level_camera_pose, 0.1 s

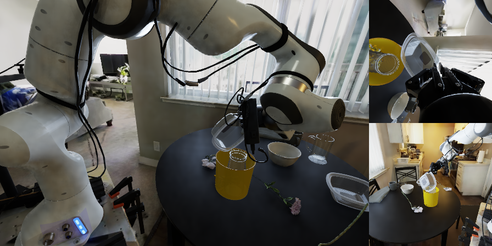R 207 263 654, -37 35 86, -13 -94 33, 14. Camera 608, 0 40 91, 100 0 0
R552566414463535586487406533014

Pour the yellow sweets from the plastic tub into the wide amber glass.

R549559419464542583484409539000
